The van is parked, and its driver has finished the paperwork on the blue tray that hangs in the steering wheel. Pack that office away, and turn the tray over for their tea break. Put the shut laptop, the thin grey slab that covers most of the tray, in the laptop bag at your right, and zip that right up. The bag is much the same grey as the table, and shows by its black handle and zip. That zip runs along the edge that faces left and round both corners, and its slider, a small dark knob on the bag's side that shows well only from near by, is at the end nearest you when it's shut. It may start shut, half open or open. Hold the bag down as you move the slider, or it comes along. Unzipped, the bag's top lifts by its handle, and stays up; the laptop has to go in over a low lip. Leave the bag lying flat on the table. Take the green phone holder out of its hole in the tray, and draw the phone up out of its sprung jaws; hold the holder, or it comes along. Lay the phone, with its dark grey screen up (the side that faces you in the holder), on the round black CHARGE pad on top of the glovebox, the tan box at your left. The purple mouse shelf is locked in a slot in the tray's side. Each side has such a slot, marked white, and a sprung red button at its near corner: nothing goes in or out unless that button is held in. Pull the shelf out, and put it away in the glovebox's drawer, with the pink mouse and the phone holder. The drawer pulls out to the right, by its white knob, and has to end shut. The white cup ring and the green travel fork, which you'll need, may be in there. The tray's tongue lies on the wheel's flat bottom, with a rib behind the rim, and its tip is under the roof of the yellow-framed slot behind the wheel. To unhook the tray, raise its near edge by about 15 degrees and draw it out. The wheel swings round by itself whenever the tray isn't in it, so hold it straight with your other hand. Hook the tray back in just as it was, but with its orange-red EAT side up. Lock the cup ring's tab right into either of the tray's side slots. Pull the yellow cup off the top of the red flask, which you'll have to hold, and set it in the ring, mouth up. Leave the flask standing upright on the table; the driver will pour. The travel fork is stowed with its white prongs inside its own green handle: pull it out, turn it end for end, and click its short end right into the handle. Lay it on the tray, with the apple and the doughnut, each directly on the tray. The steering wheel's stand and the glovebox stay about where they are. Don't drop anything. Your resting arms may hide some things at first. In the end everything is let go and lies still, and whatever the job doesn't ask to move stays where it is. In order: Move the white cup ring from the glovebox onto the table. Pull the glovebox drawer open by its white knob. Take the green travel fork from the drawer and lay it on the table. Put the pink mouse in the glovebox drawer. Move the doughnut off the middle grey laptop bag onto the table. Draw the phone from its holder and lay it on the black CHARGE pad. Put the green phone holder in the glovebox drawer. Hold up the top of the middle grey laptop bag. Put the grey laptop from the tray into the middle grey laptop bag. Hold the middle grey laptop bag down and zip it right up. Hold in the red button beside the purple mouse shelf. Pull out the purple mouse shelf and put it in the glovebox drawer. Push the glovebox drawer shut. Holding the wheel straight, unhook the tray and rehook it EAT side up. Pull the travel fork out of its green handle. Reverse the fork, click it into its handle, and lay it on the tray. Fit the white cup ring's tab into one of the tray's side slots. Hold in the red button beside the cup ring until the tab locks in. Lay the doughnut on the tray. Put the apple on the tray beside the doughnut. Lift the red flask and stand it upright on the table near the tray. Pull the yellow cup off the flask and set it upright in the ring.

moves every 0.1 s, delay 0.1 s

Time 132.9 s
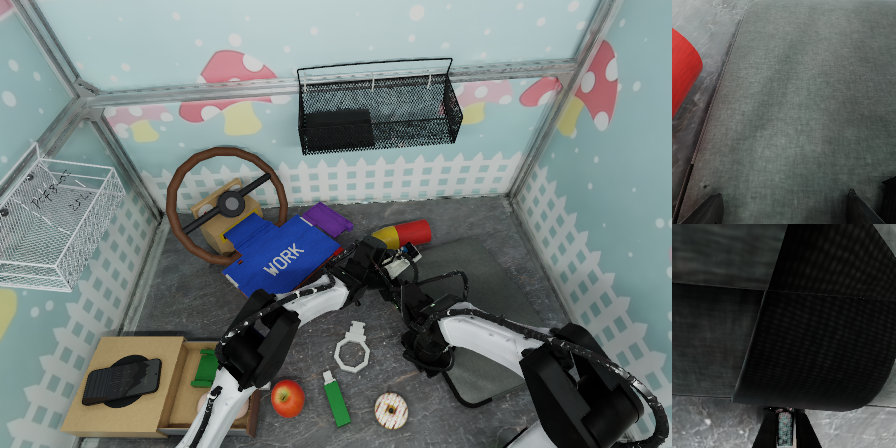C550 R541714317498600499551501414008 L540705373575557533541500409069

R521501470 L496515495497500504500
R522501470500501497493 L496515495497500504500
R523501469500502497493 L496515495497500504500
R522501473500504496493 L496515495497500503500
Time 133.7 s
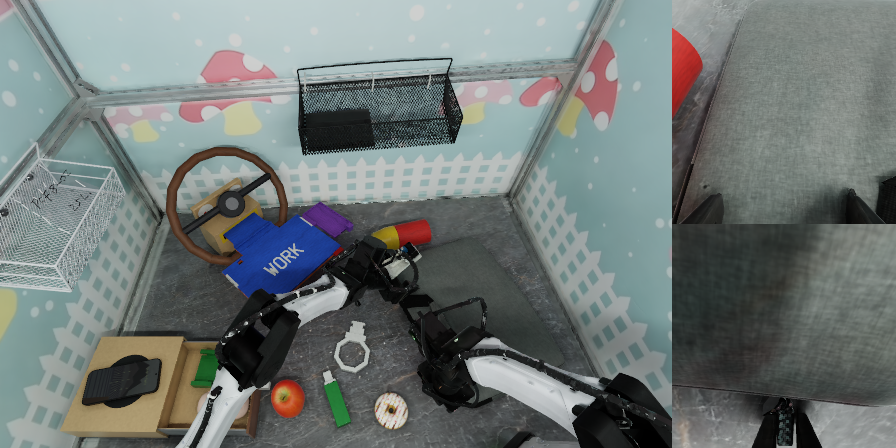C550 R546714303496600498552500415008 L540705373575557534541500409069

R513500494500503495493 L496515495497500504500
R513500494500503495493 L496515495497500503500
R513500495500503495493 L496515495497500503500
R512500495501502495493 L496515495497500503500
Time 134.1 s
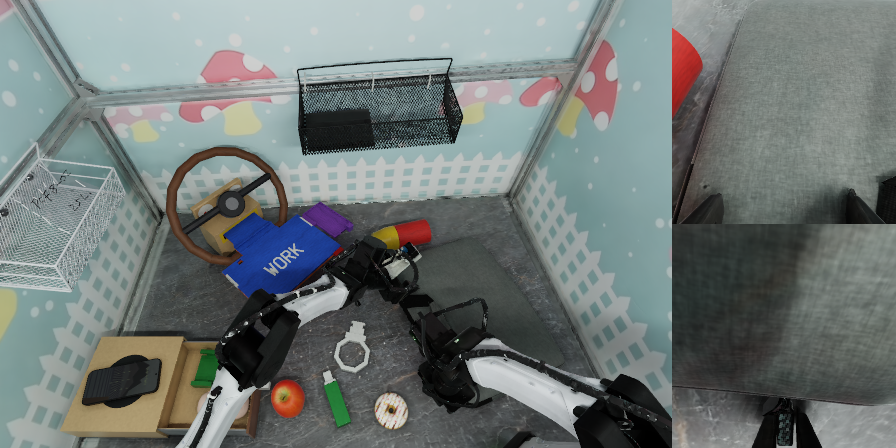C550 R546714303496600497551500414008 L540705373575557534541500409069

R511500497501502495493 L496515495497500504500
R510500498501501495493 L496515495497500504500
R509500500501500495493 L496515495497500504500
R508500500500500495493 L496515495497500504500
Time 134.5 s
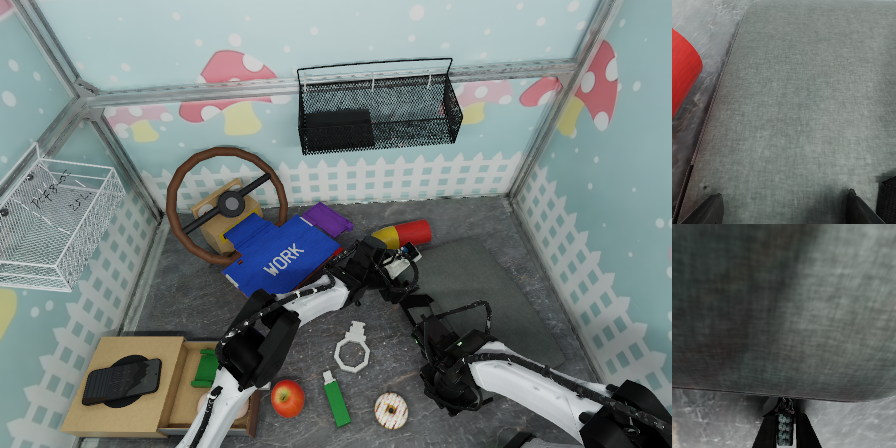C550 R547714301496600497550500413008 L540705373575557534541500409069

R508500500500500495493 L496514496498500503500
R508500500501500495493 L496513496498500503500
R508500500501500496493 L496514496498500503500
R507500501501500496493 L496515495497500504500
R505500501500500497493 L495515495497500504500
R504500501 L495514496498500503500
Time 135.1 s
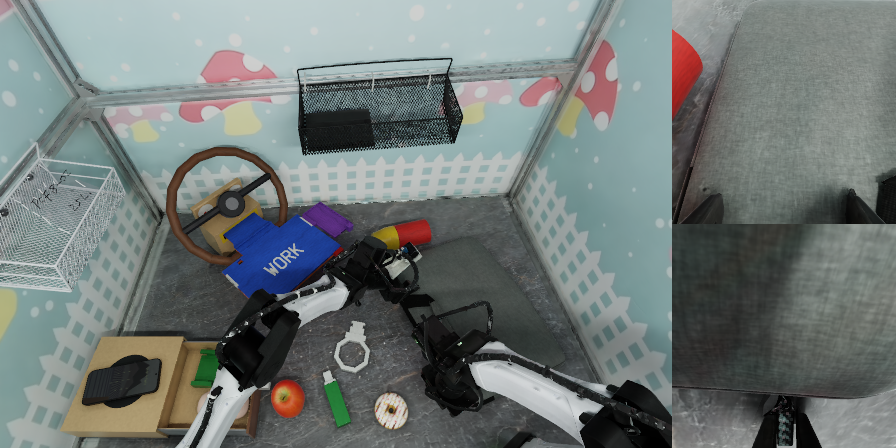C550 R548714301498600497550499413008 L540705373575556534541500409069

R502500501 L495514496498500503500
L495514496497500503500
L495514496497500503500
L495513495497500504500
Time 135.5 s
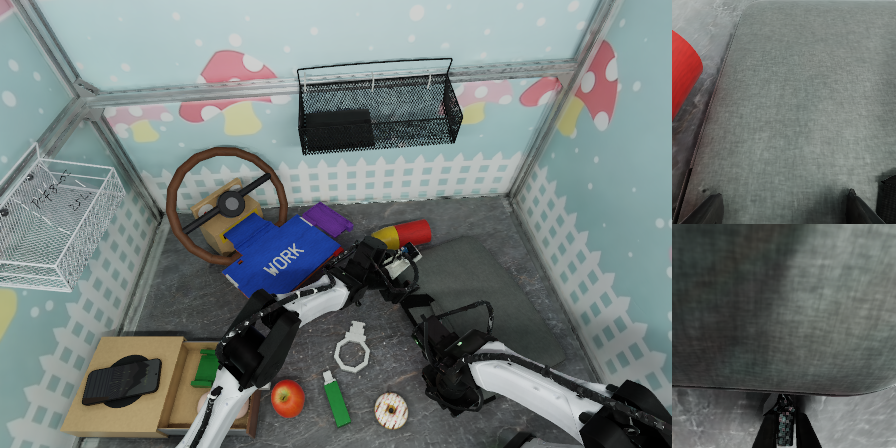C550 R549714301500600497550498413008 L540705373575556534541500409069

L495513496497500504500
L495514496497500504500
L495514495497500504500
L495513495497500504500
R502499501 L492506492495500505523
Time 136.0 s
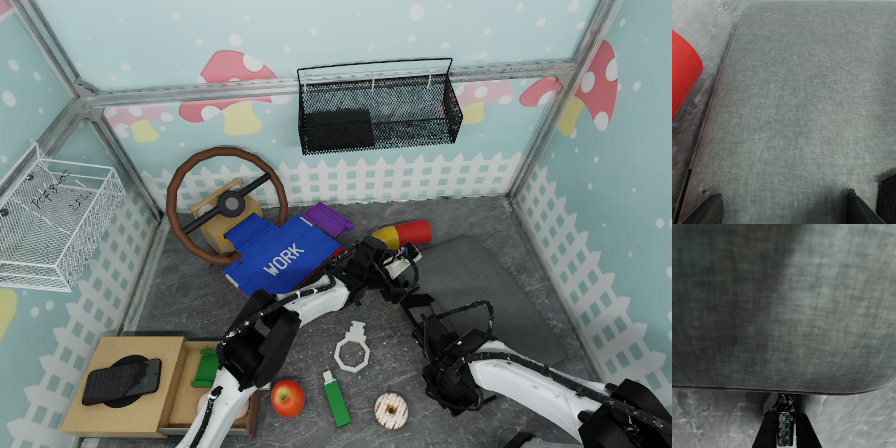C550 R549714301500600497549497413008 L541705373575556534541500409069

R505498502500499500493 L489498489494501507523
R504498502 L489472487495502505512
R501499502 L491447485496504504500
R497499501 L500430474502509497500
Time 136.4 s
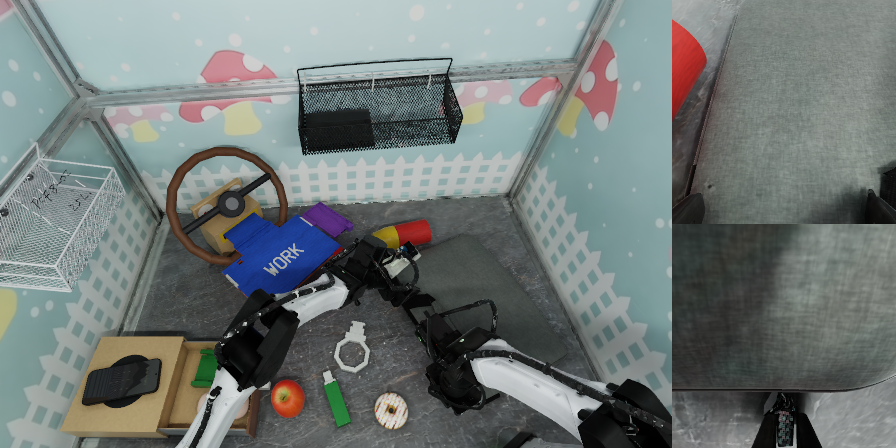C550 R551714302502600496548496413008 L539705373573560533542500409091

R496499501 L511414466509514488500
R496499501 L522418453514519480500
R496499501 L532421446518524475500
R496499501 L533429454518521475500
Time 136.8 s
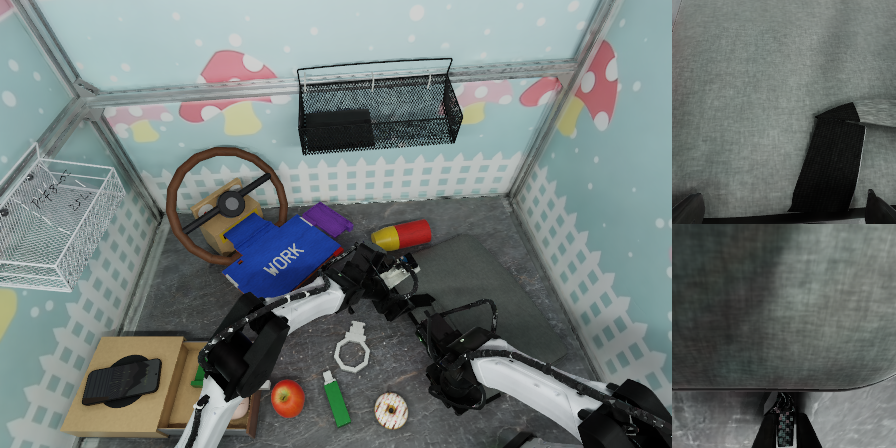C550 R551714302502600496549496413008 L536705356573566520532494405091

R496499501 L529436464515518478500
R496499501 L522436482514512481500
R496499501 L517436494513509483500
R496499501 L515436501512506484500
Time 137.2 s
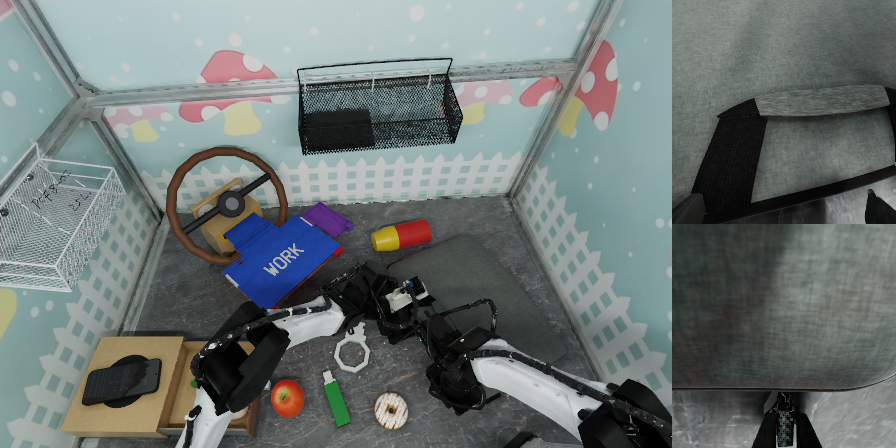C550 R551714302503600496550496413008 L539705346578561514522495402091

R496499501 L514436502511506484500
R496499501 L514436503511506484500
R496499502 L514436503511505484500
R496499502 L513437505511504485500
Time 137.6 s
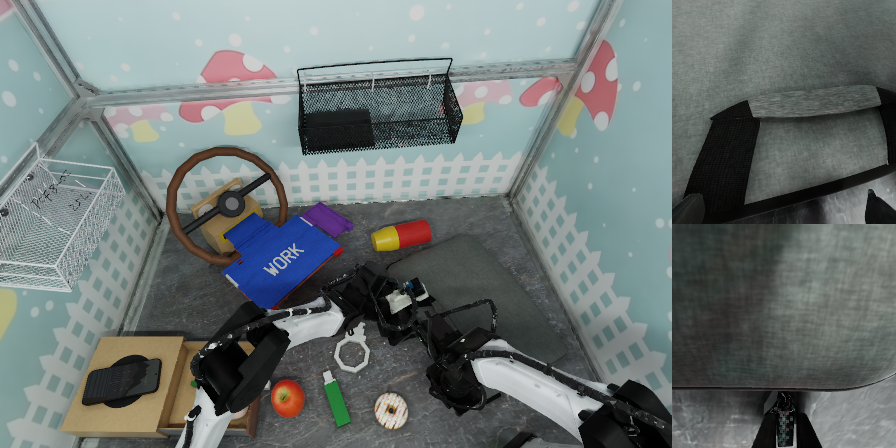C550 R552714301503600496550496413008 L540704345579559513520495402091

R496499502 L512442507511503487500
R496499502 L509455506509502490500
R496499502 L506473506506500494500
R496499502 L503489505503500497500
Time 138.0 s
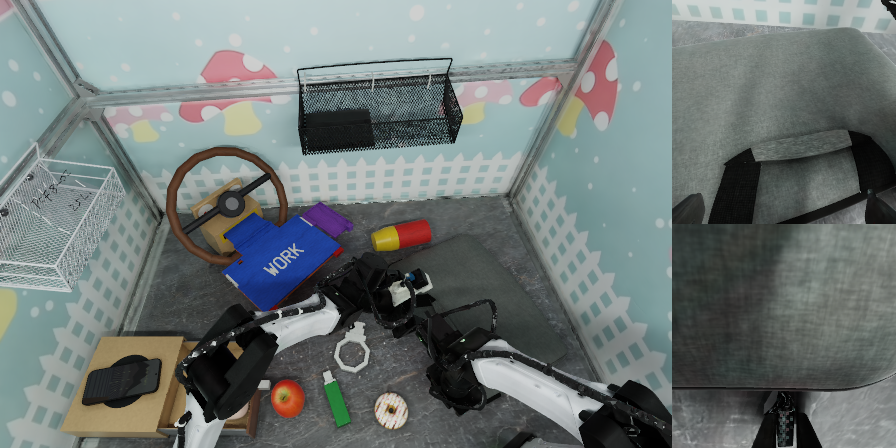C550 R552714301503600496550496413008 L542690345586549514516500401091

R496499502 L502497505
R496499502 L501499504
R496499502 L501501503
R496499502 L499504501
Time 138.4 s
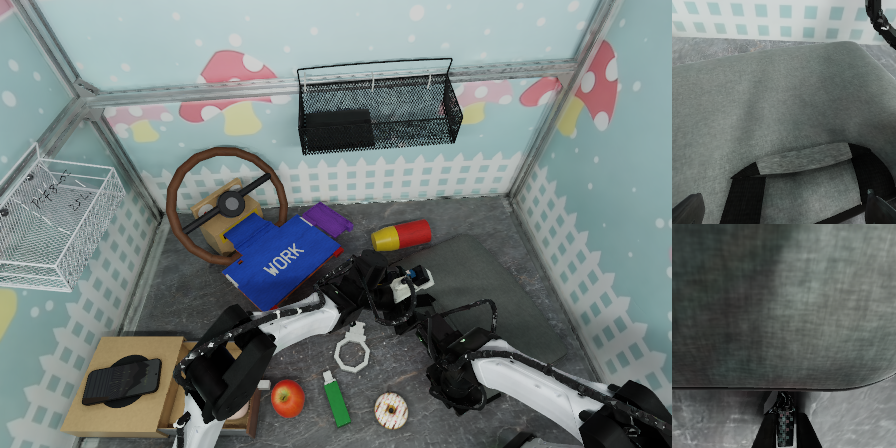C550 R552714301503600496550496413008 L543687346587547514515502401091

R496499502 L499506500
R497499502 L499506500
R497499502 L499506500
R497499502 L499506500
R497499502 L499506500
R497499502 L499506500
R497499502 L499505500
R498500502 L499505500
R498500502 L499505500
R498499502 L499505500
R498499502 L500505500
R498500502 L500505499
R498500502 L500503500
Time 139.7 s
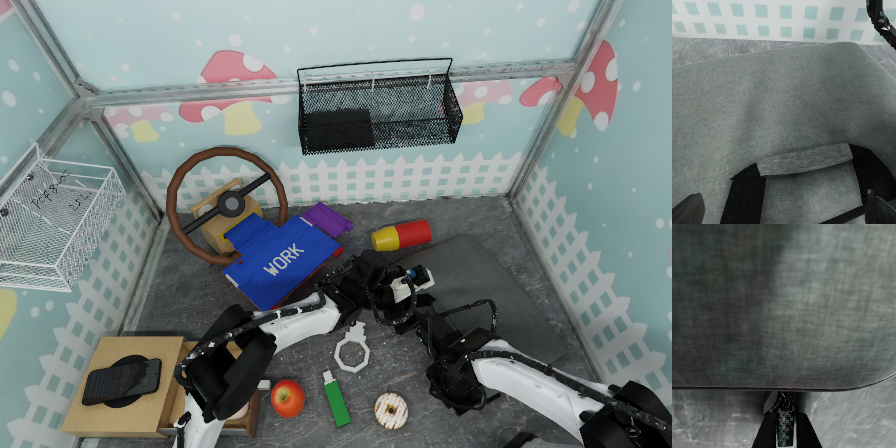C550 R551714301502600497550496413008 L543688346587547514515501401091

R498500502
R498500502
R498499502
R499499502 L504504500501498499500
R499500502 L508508499503497498500
R499500501 L513521496503497498500
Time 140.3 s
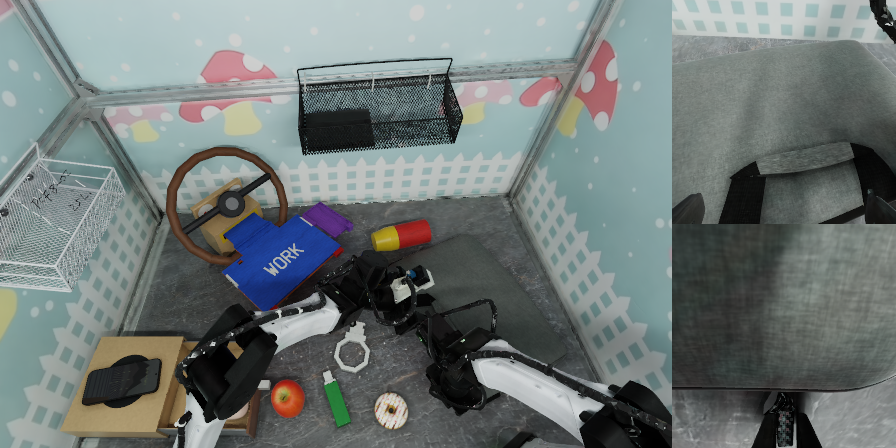C550 R551714302502600497550496413008 L543689347587547515516502401091

L516533489501498498500
L514541490
L510540495499499500500
L505531500
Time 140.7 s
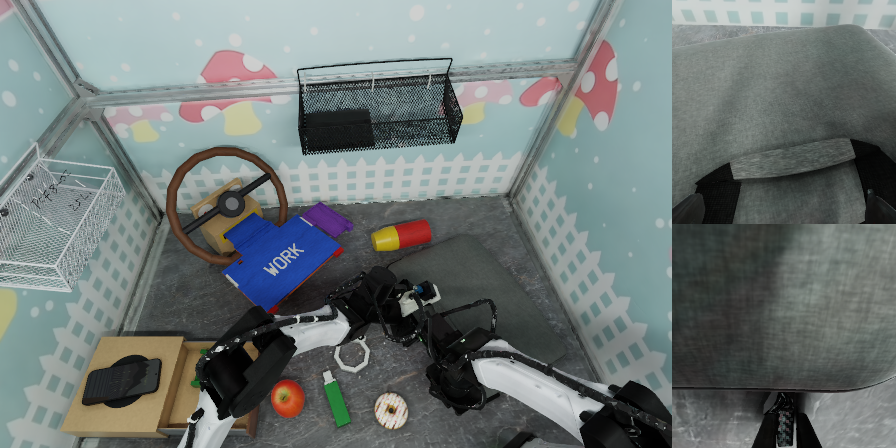C550 R551714302502600497550497413008 L548700343587547515516502401091

L502523501500499499500
L500512501
L498513500
L497513499498499502500
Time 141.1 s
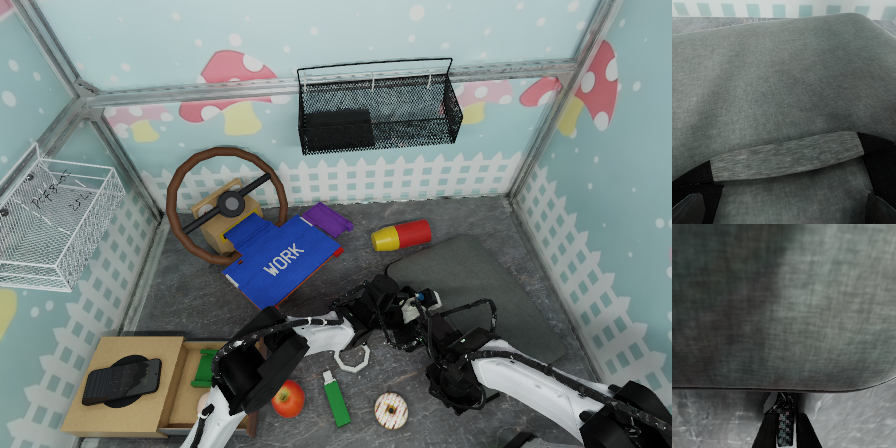C550 R551714302501600497550497413008 L550704343588545515516503401091

L496513498498498503500
L496513498498498503500
L496513498498498503500
L495513499498499502500
L495512499498499502500
L496512498498499503500
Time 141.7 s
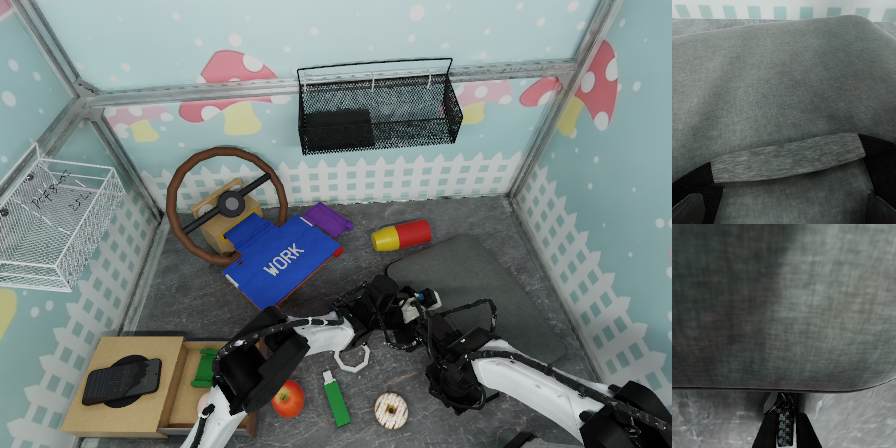C550 R551714302501600497550497413008 L550704343588544516516503401091

L496512497498500503500
L496512498498500503500
L496512498498499503500
L497511497498500503500
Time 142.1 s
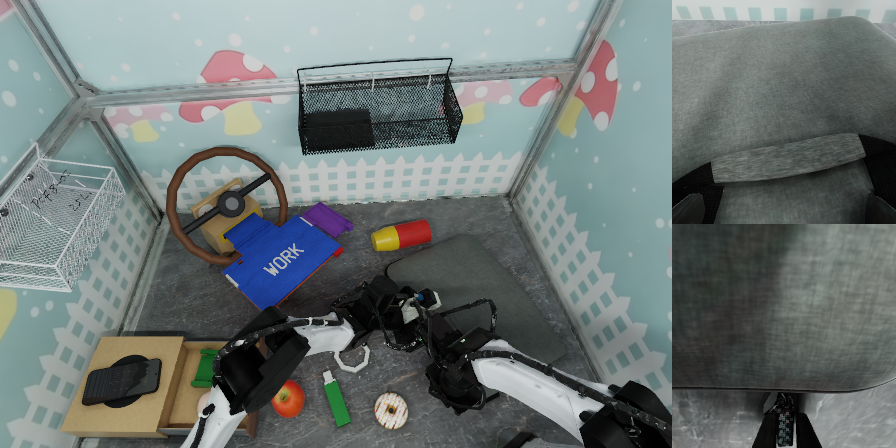C550 R551714302501600497550497413008 L550704343588544516516503401091

L497511497498500503500
L496511498498500504500
L496511498498500504500
L497510498498500503500
L497509498498500503500
L497509498498500503500
L497509498498500503500
L497509498498500503500
L497509498498500503500
L497509498498500503500
L497509498498500503500
L498509498498500503500
L498509498498500503500
L498509498498500503500
R503500494 L497512498498500503500
R505501489 L498515499
R509502483497498499493 L497515498499500503500
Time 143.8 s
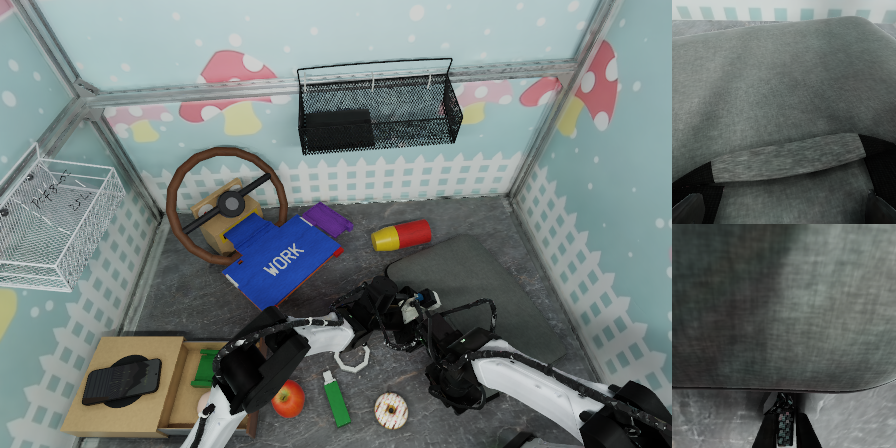C550 R551714302501600497550497413008 L550705343589544516516503401091

R511501478495497498493 L497515498498500503500
R514501477492491497493 L497515498498499503500
R516502474491486497493 L496515499498499504500
R520502472489480497493 L496515499498499504500
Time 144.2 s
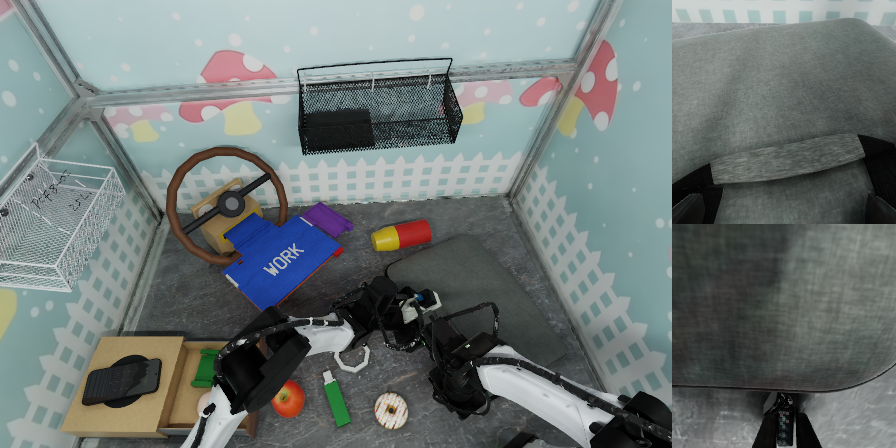C550 R552714300501600498553497415008 L550704343589543516516503401091

R523503469487476497493 L495516499498499504500
R526503469486472497493 L495515499498499504500
R528504468485468497493 L495516498498499505500
R531504467485466497493 L494516498497499505500
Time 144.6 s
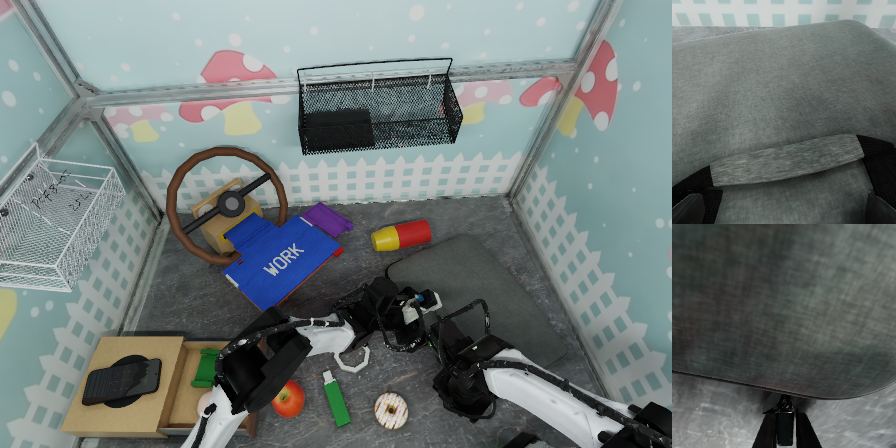C550 R555714298500600495570497429008 L551704343590542516516503401091

R533504468485464497493 L494516498497499505500
R535504469486466497493 L493516499497499505500
R534504470486467498493 L493516499497499505500
R532504472487470498493 L493516499497499505500
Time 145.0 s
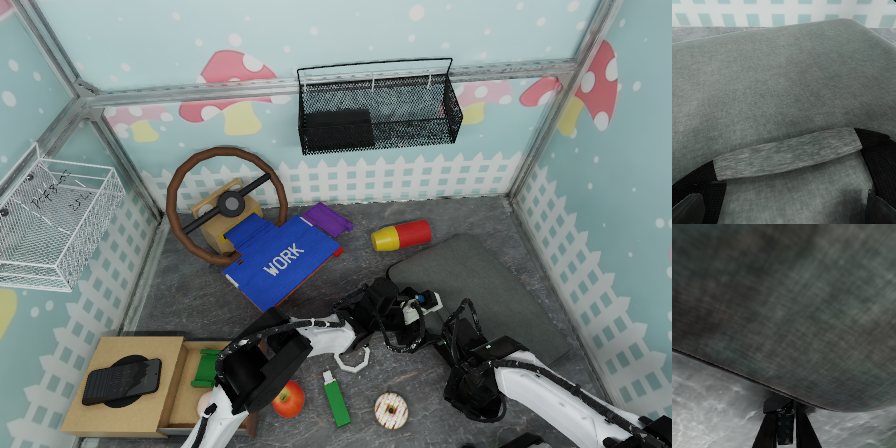C550 R560714295498600491588497453008 L551704342590542516516504401091

R531505475489472498493 L493515499497499505500
R530505478490473498493 L494515499497499505500
R529505481491474498493 L493515499497499505500
R527505484492474498494 L494514499497499505500
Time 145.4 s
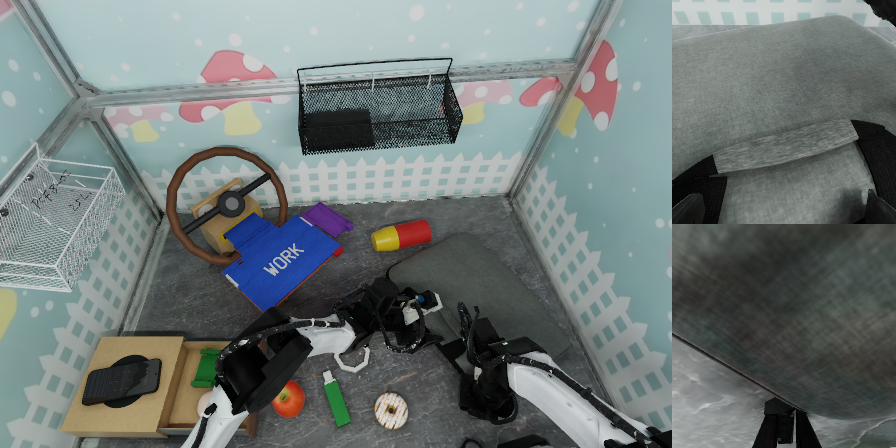C550 R566714293497599486597500475008 L551705342589542516516503401091

R525505488494474499493 L494514499497499505500
R524505491495474501493 L494514499498499504500
R522505495496474502493 L494513500498499504500
R518505497497475503493 L495511500497498503500
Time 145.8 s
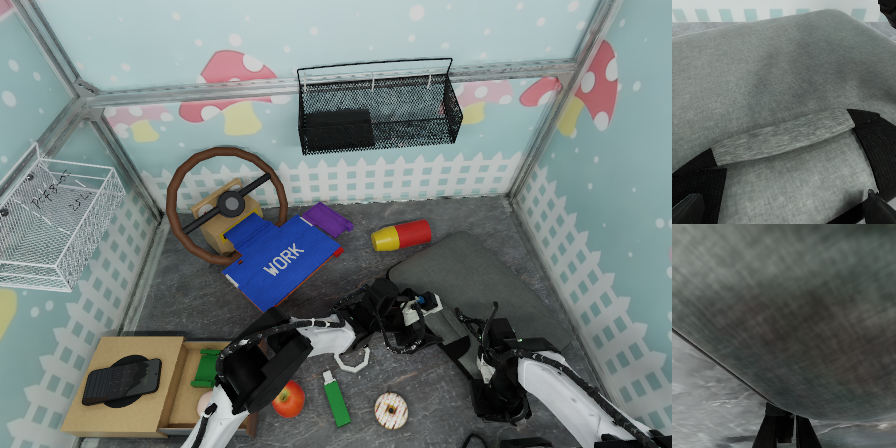C550 R573714291499599483600500495008 L551706342589543515514505401091

R516505500499475504493 L495510500495497503500
R514505504500477505493 L495509500494497503500
R513506507502478506493 L495509501494497502500
R511506509503478507493 L495509500494497502500
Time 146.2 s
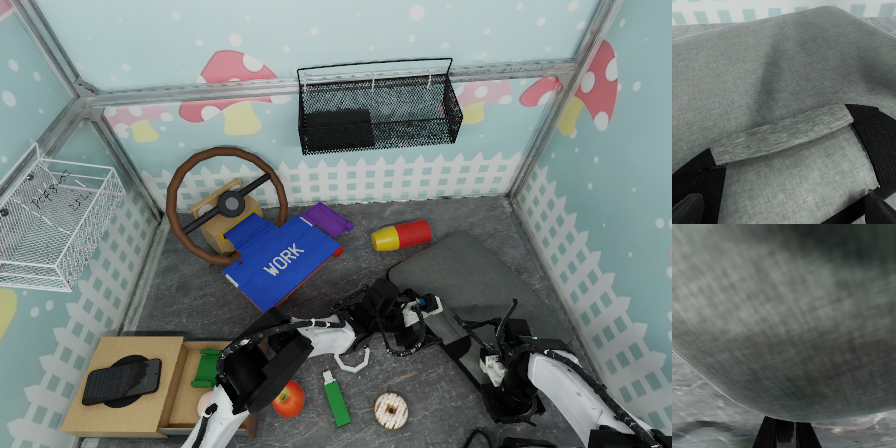C550 R580714290501598480599502514008 L551706342589543516514508401091

R510506511505478507493 L495509500494497502500
R507506511506478508493 L495509500494497502500
R505505510506479508493 L495509500494497502500
R501502510506486508493 L495509500494497502500
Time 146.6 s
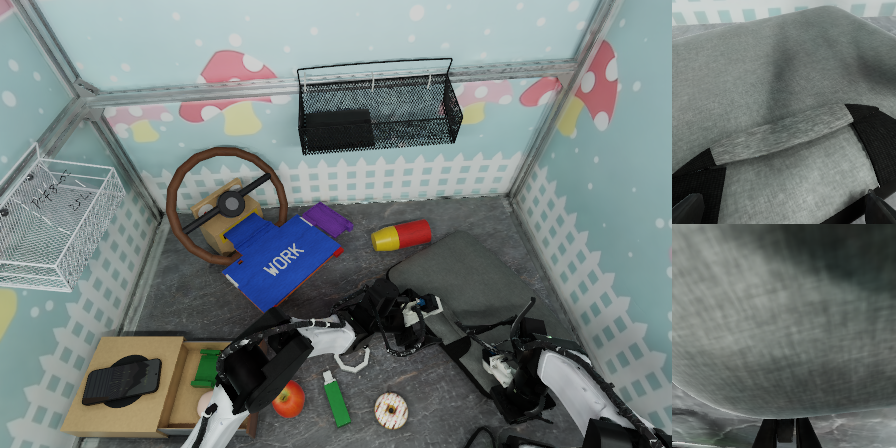C550 R584714291502598482596503528008 L551706342589543516514508401091

R498498509505492507493 L495509500494497502500
R496498509505495506493 L495509500494497502500
R494498508504497506493 L495509500494497502500
R494498508504498505493 L495509500494497502500
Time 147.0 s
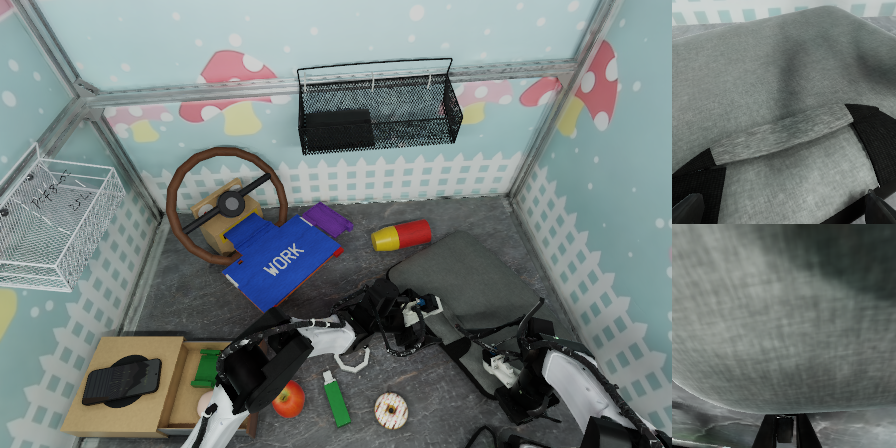C550 R586714292502599483593504536008 L551706342589543516514508401091

R494498507504499505493 L495509500494497502500
R493498507504499505493 L495509500494497502500
R493498507504499505493 L495509500494497502500
R494499507504499505493 L495509500494497502500
R494499507504499505493 L495509500494497502500
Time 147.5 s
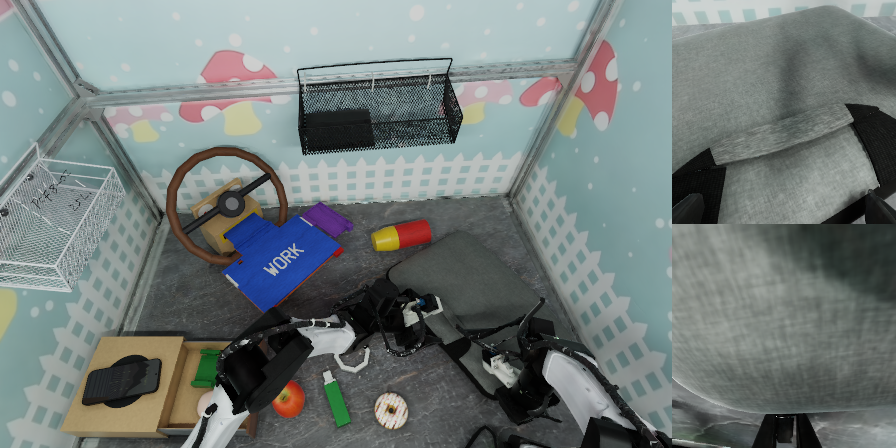C550 R586714292502599484593504537008 L551706342589543516514508401091

R494499506503500505493 L495509500493497502500
R494499506503500504493 L495509499493498502500
R495499505502500503493 L495509499493498502500
R495500505502500503493 L495509498493498502500
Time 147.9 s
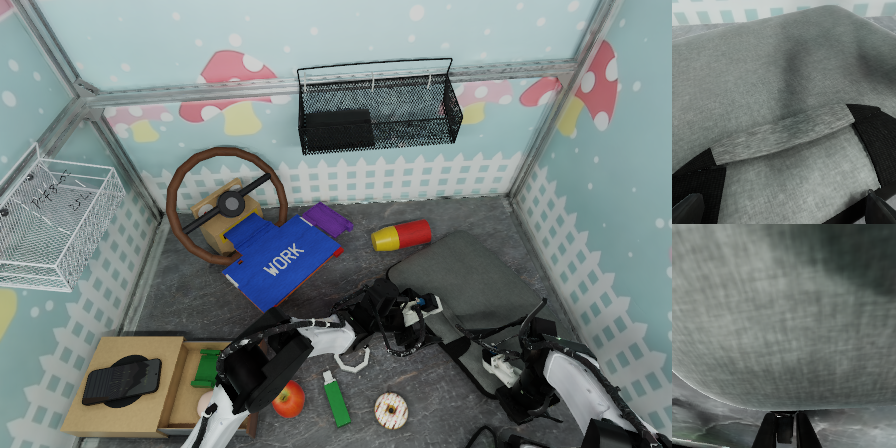C550 R586714292501599485593505537008 L551706343589543516514508401091

R496500504502500503493 L496509498493498502500
R496500503 L496509497493498502500
R497500503 L496509497493498502500
R497500502 L497510496493498502500
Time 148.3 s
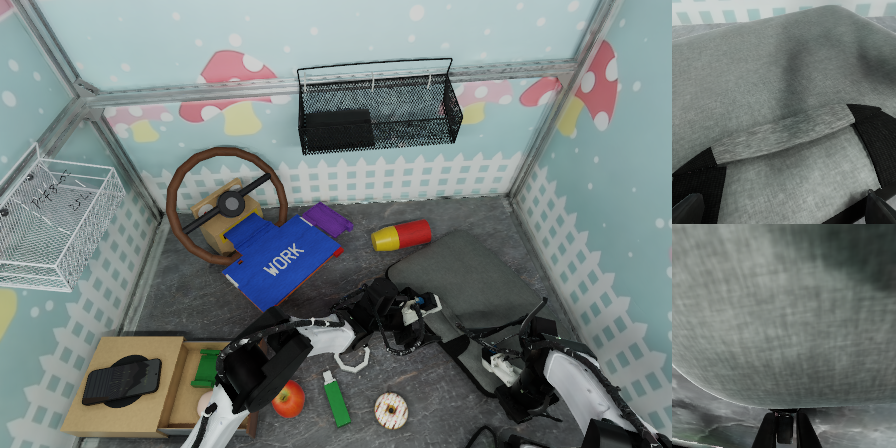C550 R585713293499599486593506537008 L550706343589543517515508401091

R498500502 L497510496493499502500
R498500501 L498510495493499502500
L498509494493499502500
L498510494493499502500
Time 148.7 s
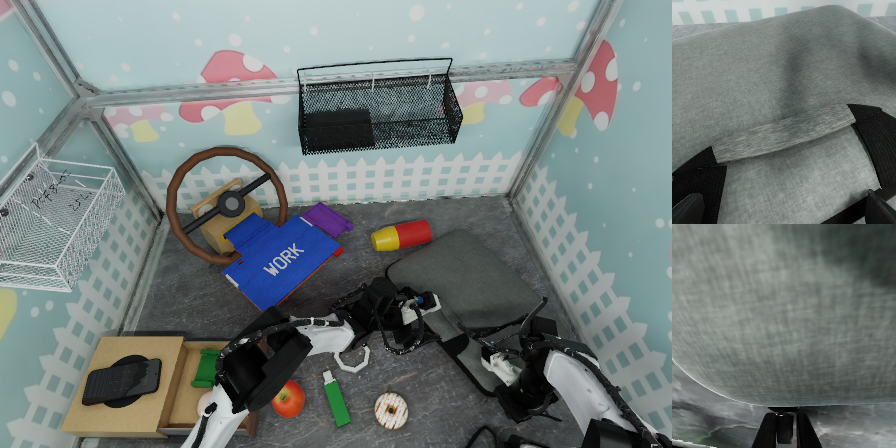C550 R585713293498599487593507537008 L550706344589543517515508402091

L498510494493499502500
R504503503501499500493 L499512494493499502500
R508505507501498500493 L499515494493499502500
R511507508 L499515494493499502500
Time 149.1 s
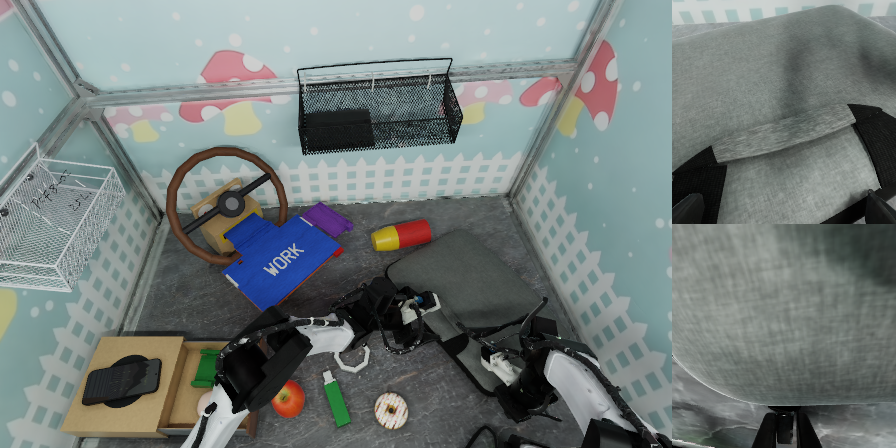C550 R585714294497599487592507538008 L550706344589543518516508402091

R513508508 L499515493493499502500
R514507507502499498493 L499515492492500502500
R515507506503499498493 L498514491492500503500
R517507507504497497493 L499514491492500503500
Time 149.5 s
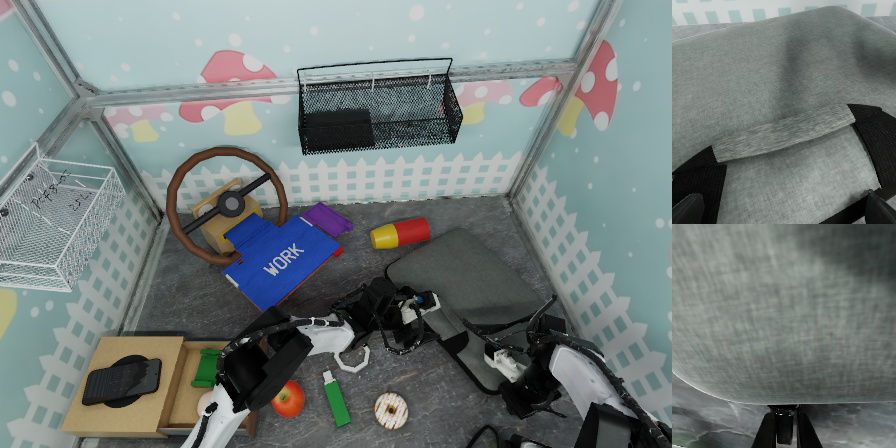C550 R587714296495599488592509538009 L550706344589543519517509402091

R518507508505494496493 L499514491492500503500
R518506506504492495493 L499514491492500503500
R518505504504491494493 L498514491492500503500
R517502502502494493493 L498514491492500503500
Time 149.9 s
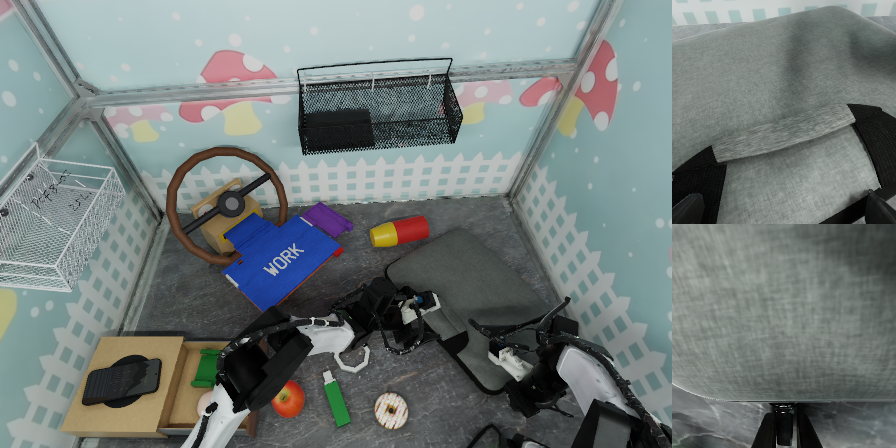C550 R589714298493600494590509542009 L550706344589543519517509402091

R515499501501498493493 L498514491492500503500
R514499500500500492493 L499514491492500503500
R514499500500501492493 L499514491492500502500
R513499500500501492493 L498514491492500503500
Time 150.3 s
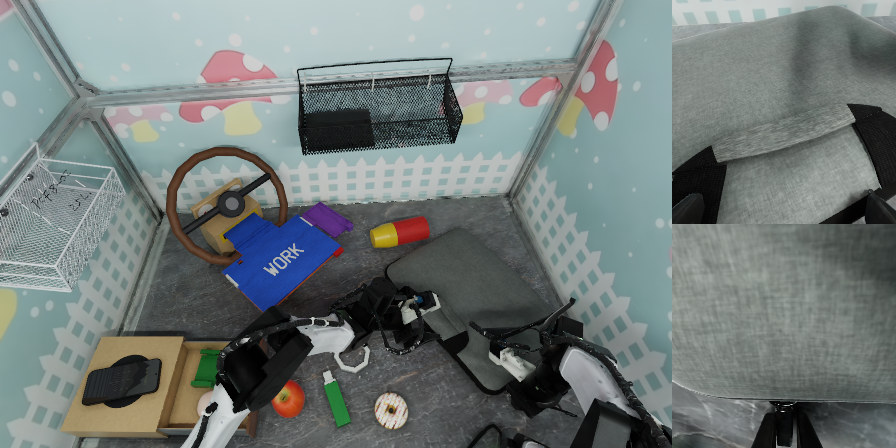C550 R590714298492600496588509546009 L550706344589543519517509402091

R513499500500501492493 L498514491492500503500
R513500499499501492493 L498514491492500503500
R513500499499501492493 L498515491492500503500
R513500499499501493493 L499514491492500503500
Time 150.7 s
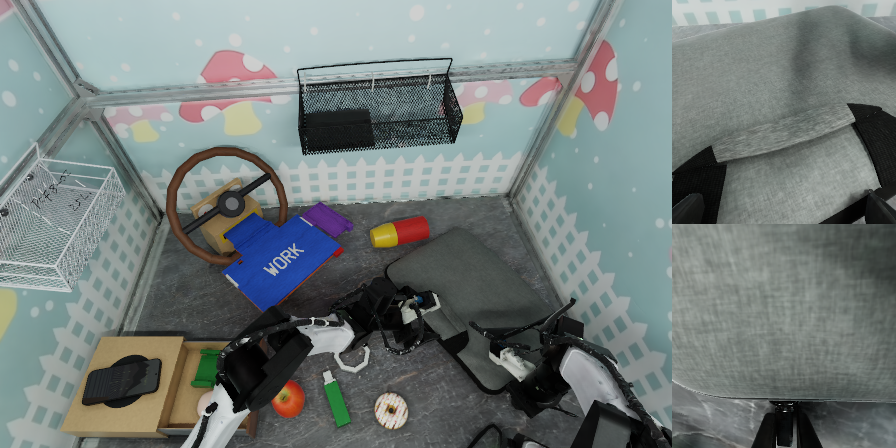C550 R590714298492600496588508546009 L550706345589542519517509402091

R513500499499501493493 L498515491492500503500
R512500499499501493493 L498515491492500503500
R511500498498501493493 L498515491492501503500
R510500498498501494493 L498515491492501503500
